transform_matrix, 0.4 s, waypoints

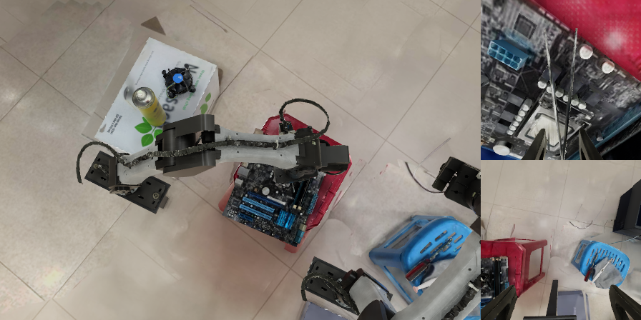R 278 -357 769, 48 -2 -88, -2 -100 1, 93. L 203 -61 483, -1 1 -100, 60 -80 -1, 33. Camera -23 -29 1552, 18 9 -98, 44 -90 0
right matrix: 0.876 -0.016 0.483 0.278 -0.009 -1.000 -0.017 -0.357 0.483 0.010 -0.876 0.769; gripper: 0.093
left matrix: 0.802 0.597 -0.005 0.203 0.597 -0.802 0.013 -0.061 0.004 -0.013 -1.000 0.483; gripper: 0.033

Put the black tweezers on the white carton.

left matrix: 0.799 0.601 -0.003 0.204 0.601 -0.799 0.008 -0.061 0.002 -0.008 -1.000 0.494; gripper: 0.000
